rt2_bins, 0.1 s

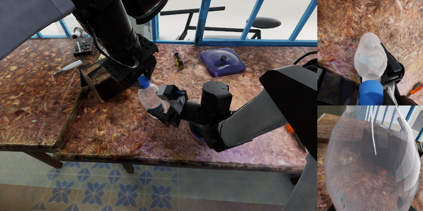R 360 -68 80, 42 89 -18, 89 -38 24, 66. L 334 -38 207, 19 -20 -96, 64 -72 28, 29. Camera 59 -77 486, 58 0 -81, 0 -100 0

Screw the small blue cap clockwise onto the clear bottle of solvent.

0 128 128 128 127 127 127 95 129 127 126 128 129 129 204
